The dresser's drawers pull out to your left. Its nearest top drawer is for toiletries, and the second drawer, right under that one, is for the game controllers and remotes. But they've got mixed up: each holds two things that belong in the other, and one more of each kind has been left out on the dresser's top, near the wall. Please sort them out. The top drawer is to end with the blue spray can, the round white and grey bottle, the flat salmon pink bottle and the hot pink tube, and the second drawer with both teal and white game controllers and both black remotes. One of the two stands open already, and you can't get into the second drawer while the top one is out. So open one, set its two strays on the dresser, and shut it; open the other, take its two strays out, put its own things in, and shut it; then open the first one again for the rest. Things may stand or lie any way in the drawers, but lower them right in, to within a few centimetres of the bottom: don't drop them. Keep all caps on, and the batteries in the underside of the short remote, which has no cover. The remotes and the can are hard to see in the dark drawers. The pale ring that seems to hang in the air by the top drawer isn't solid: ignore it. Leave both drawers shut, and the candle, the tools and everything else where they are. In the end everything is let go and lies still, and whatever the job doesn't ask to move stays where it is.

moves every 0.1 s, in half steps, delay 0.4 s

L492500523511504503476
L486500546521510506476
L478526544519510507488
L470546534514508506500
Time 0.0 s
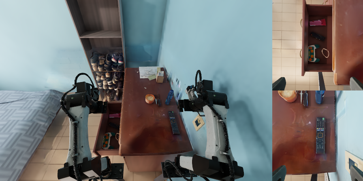C546 R583637353501589545600499501094 L443641343503591542600495504089

L469562522509506503500
L480536518511508503500
L480532518514508504500
L477536519512508505500
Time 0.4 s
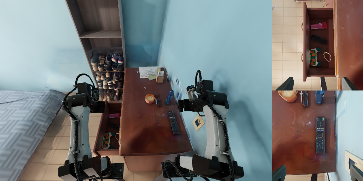C546 R583637353501589545600499501094 L440647347502590544600497502071

L473556514507506504500
L479540514507506502500
L478544519507506502500
L475550522505506503500
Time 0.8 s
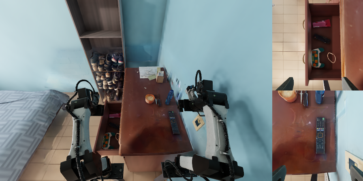C546 R583637353501589545600499501094 L436658348501590543600498502071

L470572519501504502500
L478558517
L476558518501504502500
L473558521501506504500
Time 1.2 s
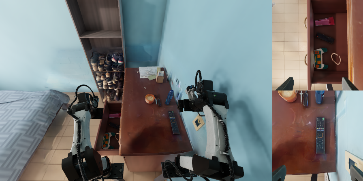C546 R583637353501589545600499501094 L432667348500591542600500502071

L466574520499504502500
L473562516
L472562517499504504500
L470562517500504506500
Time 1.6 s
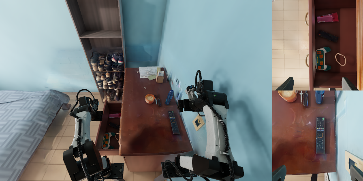C546 R583637353501589545600499501094 L428678350499592540600500502071

L465576517498502507500
L470564511495502506500
L470564511498500507500
L471566515500500508500
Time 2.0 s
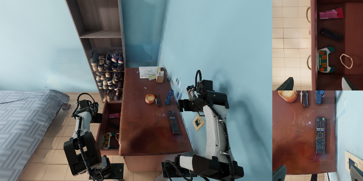C546 R583637353501589545600499501094 L425689351499593537600500501071

L470582511498500507500
L475568507497500505500
L478566509500502506500
L481568512502502508500
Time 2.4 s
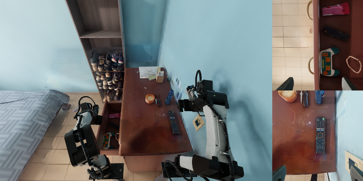C546 R583637353501589545600499501094 L422700352498594534600501502071

L482584509
L485570506
L492566500499500502500
L494566495498500501500
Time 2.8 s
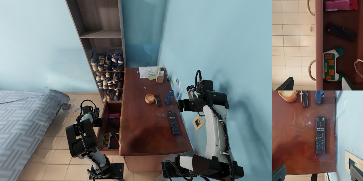C546 R583637353501589545600499501094 L419712353497595532600502502071

L502582485493500498500
L505570482493500496500
L508562477490498495500
L511558474489498493500
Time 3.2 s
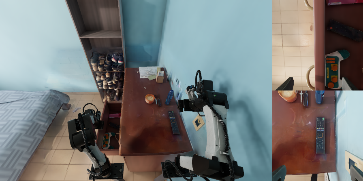C546 R583637353501589545600499501094 L419723353498595531600502502071

L510546476489498493460
L508532477492498494460
L503512489497498497460
L502506491498498499469
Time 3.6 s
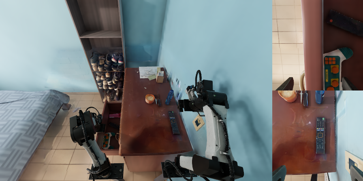C546 R583637353501589545600499501094 L421735350501597525600499502061

L508508491496500495479
L509508489496502495484
L509508489496502495484
L509508489496502495484
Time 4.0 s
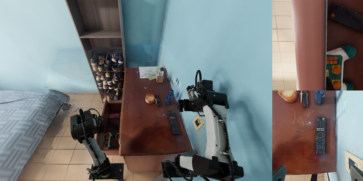C546 R583637353501589545600499501094 L420737349500597524600499504017

L493508490496502495490
L472508490496502495490
L452508491
L429506492
L412506492
L405506490495500506490
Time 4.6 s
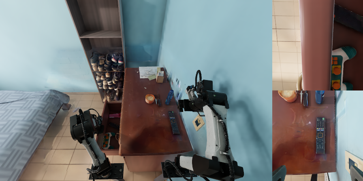C546 R583637353501589545600499501094 L420737349502597525600497503017

L405506490495500506490
L407508490495500506490
L418508491495500506490
L426508490495500506490
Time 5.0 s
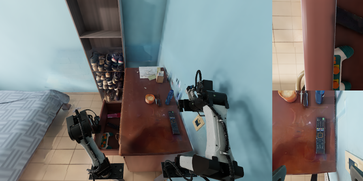C546 R583637353501589545600499501094 L413737349505597525600494502018

L462508492495500506490
L488508493495500506490
L504508493495500506490
L510508493495500506490
